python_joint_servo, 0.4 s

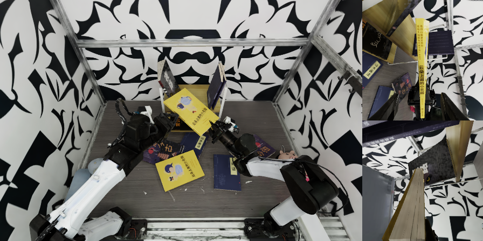R joints 29 91 36 70 -15 111, 370 -55 273, 70 68 23, -5 36 -93, 9. L joints -31 63 59 -12 8 -71, 320 94 332, 75 -60 -27, 4 -38 93, 54. Camera -120 67 891, 62 -1 -78, -1 -100 0
right.servo_j([0.503, 1.592, 0.623, 1.219, -0.264, 1.929])
right.gripper.move(0.009)
left.servo_j([-0.533, 1.091, 1.025, -0.206, 0.143, -1.244])
left.gripper.move(0.054)

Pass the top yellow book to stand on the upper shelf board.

right.servo_j([0.505, 1.589, 0.622, 1.218, -0.271, 1.928])
right.gripper.move(0.000)
left.servo_j([-0.535, 1.221, 1.072, -0.142, 0.159, -1.245])
